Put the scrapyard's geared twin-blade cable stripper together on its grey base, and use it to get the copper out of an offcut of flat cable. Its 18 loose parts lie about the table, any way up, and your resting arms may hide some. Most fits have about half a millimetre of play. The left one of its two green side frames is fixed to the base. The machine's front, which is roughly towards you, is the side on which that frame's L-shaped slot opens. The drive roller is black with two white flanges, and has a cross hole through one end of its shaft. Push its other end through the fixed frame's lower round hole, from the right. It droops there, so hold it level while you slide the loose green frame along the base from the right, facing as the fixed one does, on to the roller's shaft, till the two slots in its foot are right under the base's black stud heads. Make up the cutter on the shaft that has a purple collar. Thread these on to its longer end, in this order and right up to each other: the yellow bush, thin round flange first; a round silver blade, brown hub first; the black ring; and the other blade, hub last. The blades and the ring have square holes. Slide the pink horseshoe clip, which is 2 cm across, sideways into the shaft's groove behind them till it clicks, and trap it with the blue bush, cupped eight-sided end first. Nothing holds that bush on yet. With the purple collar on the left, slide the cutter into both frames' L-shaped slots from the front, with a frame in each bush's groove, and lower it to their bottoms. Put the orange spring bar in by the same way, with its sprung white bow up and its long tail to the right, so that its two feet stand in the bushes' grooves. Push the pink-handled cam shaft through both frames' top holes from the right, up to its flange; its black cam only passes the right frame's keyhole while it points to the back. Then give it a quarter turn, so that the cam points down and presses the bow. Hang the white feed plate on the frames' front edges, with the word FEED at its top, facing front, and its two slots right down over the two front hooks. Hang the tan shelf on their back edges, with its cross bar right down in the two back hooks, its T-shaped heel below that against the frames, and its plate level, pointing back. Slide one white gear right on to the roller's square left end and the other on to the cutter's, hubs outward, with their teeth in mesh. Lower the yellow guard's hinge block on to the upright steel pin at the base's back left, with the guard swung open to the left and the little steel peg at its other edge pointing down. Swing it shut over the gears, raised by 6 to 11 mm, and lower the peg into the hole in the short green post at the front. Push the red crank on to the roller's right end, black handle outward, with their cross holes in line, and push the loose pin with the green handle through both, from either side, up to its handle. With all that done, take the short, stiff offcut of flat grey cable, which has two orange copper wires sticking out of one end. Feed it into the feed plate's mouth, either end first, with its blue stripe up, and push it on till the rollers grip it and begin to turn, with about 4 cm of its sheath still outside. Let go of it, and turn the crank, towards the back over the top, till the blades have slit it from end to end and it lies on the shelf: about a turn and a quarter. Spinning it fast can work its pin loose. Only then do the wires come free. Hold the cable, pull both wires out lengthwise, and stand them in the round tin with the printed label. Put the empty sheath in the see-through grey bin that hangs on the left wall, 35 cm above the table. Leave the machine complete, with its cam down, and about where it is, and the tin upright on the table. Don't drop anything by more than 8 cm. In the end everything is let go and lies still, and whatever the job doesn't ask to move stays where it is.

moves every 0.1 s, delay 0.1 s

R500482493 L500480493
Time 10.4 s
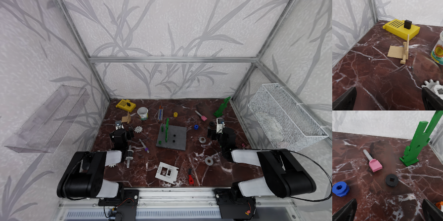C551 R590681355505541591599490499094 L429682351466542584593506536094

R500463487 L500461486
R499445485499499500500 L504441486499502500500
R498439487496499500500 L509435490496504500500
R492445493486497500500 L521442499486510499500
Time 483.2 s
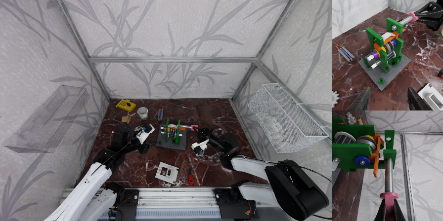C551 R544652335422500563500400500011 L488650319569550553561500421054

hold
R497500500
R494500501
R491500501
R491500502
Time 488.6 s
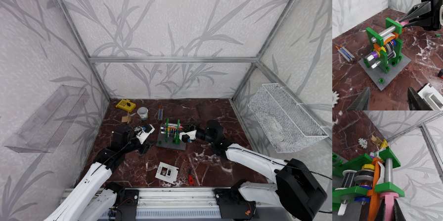C551 R527652339421529554508417556011 L488650319569550553561500421054

R501502498476500504490
R501502498477500504490
R500503498477499505490
R500503497477499505490
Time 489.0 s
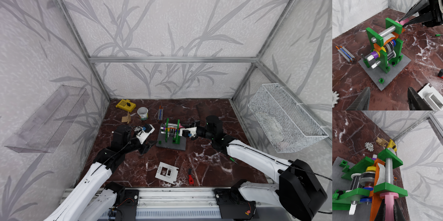C551 R527651339420537547511432572011 L488650319569550553561500421054

R500503497476499505490
R500503497476499504490
R499503497476499504490
R499503497476499504490
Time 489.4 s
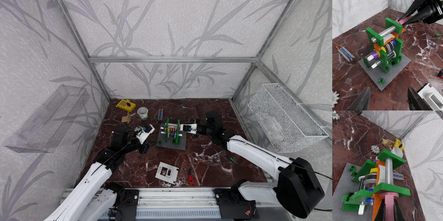C551 R527651339419542540513446583011 L488650319569550553561500421054

R500503497476499505490
R500503497476499505490
R500503497477500504490
R500503496477499504490
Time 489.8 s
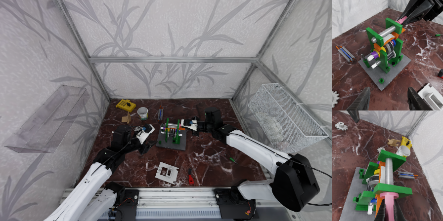C551 R527651339417547530514466593011 L488650319569550553561500421054

R500503497477500504490
R500503497476500504490
R500503496476500504490
R500504497476500504490
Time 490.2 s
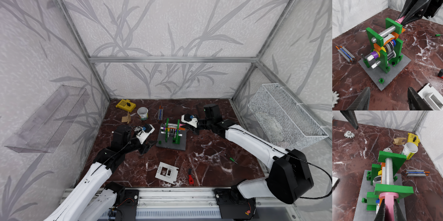C551 R527651339416550522515483597011 L488650319569550553561500421054

R501504497477500504490
R501504497482500504490
R501504497488500503490
R501503497492500502490
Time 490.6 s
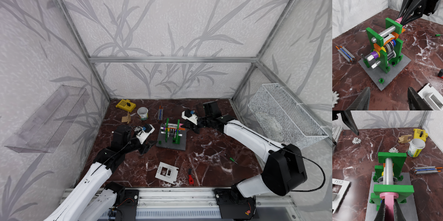C551 R527651340415550515516498599011 L488650319569550553561500421054

R501503497494500501490
R501503497494499501490
R501503497494499501490
R501504497494500501490
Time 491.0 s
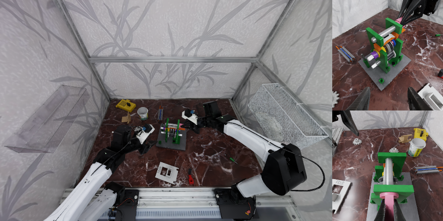C551 R527651340415550514516499599011 L488650319569550553561500421054

R501503497495500501490
R501503497495500501490
R501504497495500501490
R501504497495499501490
R501504497495499501490
R501504497495499501490
R500499499499500500524
R498496502503501499524
R498496502503501499519
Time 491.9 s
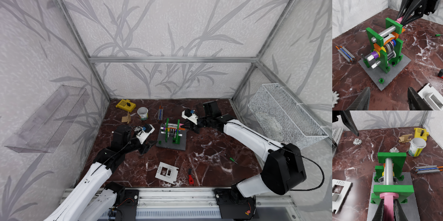C551 R527651340415550515516498599033 L488650319569550553561500421054

R499497500
hold
R502500498
R502500498
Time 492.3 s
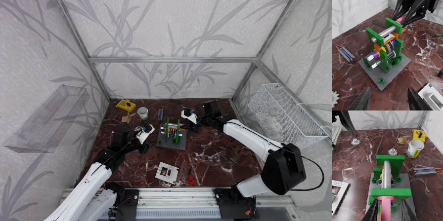C551 R527651341415550516516497599033 L488650319569550553561500421054

R501500498
R501500498
R502500498
R502500497
R502500497
R502500497
R502500497
R501500497
R512492495 L499512504494499497500
R523485493498500500500 L498525507488498495500
R522465487492500505514 L497541509479496492500
R516448482487500511514 L498554507473496489500
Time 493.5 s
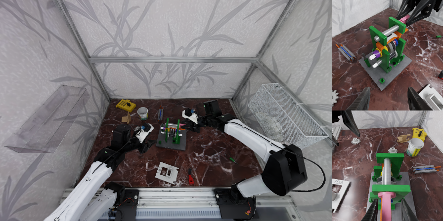C551 R530648341415551517518498598040 L487655322568552551563493423054

R498454471476501511507 L498553502472495487500
R485469462466501508500 L498546499475495486500
R478495459458503502500 L500531497480496486500
R473512457455504497500 L501524497484497488500
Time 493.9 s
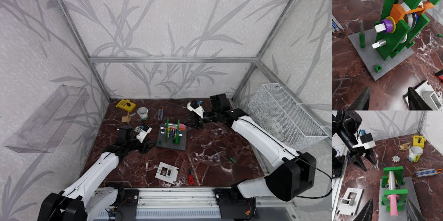C551 R528634335411545509519518596047 L484672323570559540567465434054

R474522457454507492500 L502514496489499491500
R476526461454509488500 L503507496494500494500
R479527463456511485500 L504504495497501496500
R481527463457512483500 L503504495497501497500
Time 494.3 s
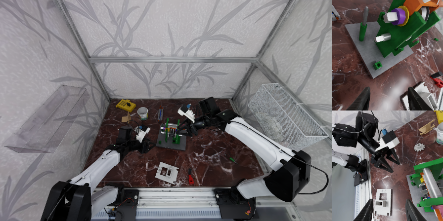C551 R518639321415552492525553581047 L484674323573557538566457438054

R484527461459513480500 L502505494497501498500
R486527460460514478500 L502505494497501498500
R489526459462515475500 L502505495497501498500
R491527458464516474500 L502506495497501498500
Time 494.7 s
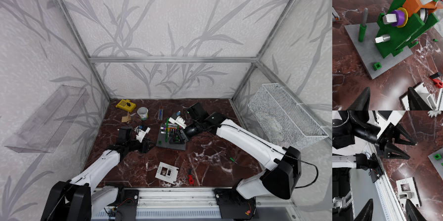C551 R511646308424561478543572554047 L485674323573557538566456438054

R495529460467517471500 L502506495497501498500
R497533462470519469500 L501506494497501499500
R500539470473521467500 L501507494497501499500
R501544476476523465500 L501507494496501499500
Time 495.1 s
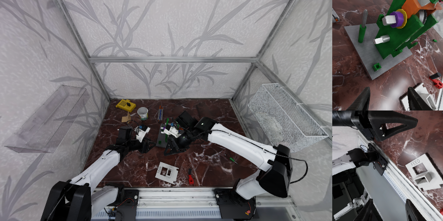C551 R506653295438572468567570527047 L485674324573556538565456438054

R504549484481524464500 L501507494496501499500
R505552489485525463500 L501507494496501499500
R508554491489526463500 L501507494496501499500
R511554492493526462500 L501507494496501499500
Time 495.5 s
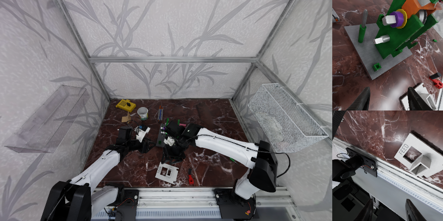C551 R505667290457584466589546500047 L485674324573556538565456438054

R514553492497526463500 L501507494496501499500
R516550493499526464500 L501506494497501499500
R518543495501523468500 L501505495
R518536496503521472500 L500503497
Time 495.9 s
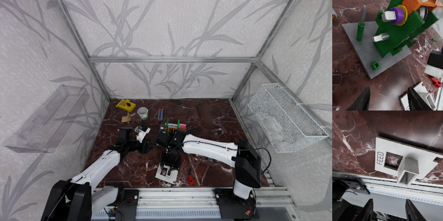C551 R505683286479594472596515478047 L485675322574557536564455439054

R517523499503515479500 L500502498
R515513500502510486500
R514507501501506490500
R514506500500503492500
